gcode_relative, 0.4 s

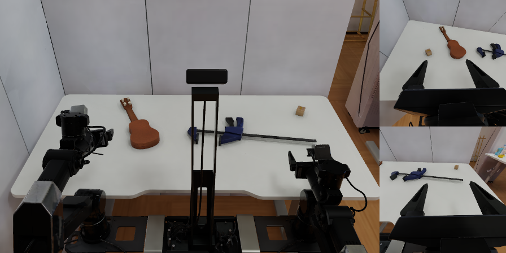R 123 -323 126, 100 2 -3, 2 -100 7, 97. L 155 320 179, 92 -5 -38, 1 -99 15, 97. Camera -661 37 822, 80 0 -60, 0 -100 0

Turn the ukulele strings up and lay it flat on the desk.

T2 G91 G1 X51.2 Y-15.3 Z13.2 A-4.2 B14.5 C1.4 S96.8
